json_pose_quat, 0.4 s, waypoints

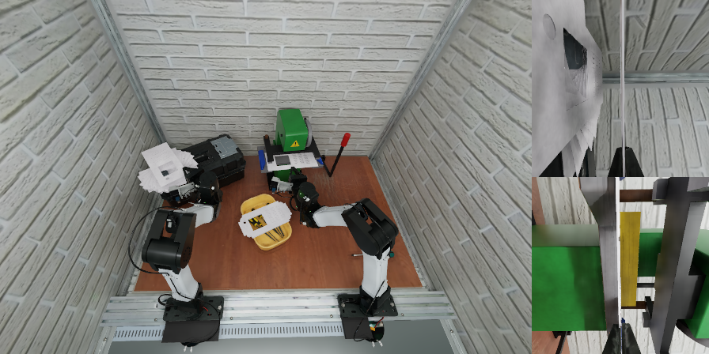R 493 -68 187, 99 13 0, 0 0 100, 2. L 453 373 232, 69 73 0, 0 0 100, 2. Camera -105 83 900, 62 -3 -79, -2 -100 3
{"right": {"position": [0.493, -0.068, 0.187], "rotation": [0.466, 0.468, 0.532, 0.530], "gripper": 0.002}, "left": {"position": [0.453, 0.373, 0.232], "rotation": [0.259, 0.263, 0.657, 0.658], "gripper": 0.002}}

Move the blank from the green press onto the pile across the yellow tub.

{"right": {"position": [0.375, -0.072, 0.193], "rotation": [0.446, 0.470, 0.552, 0.525], "gripper": 0.000}, "left": {"gripper": 0.000}}
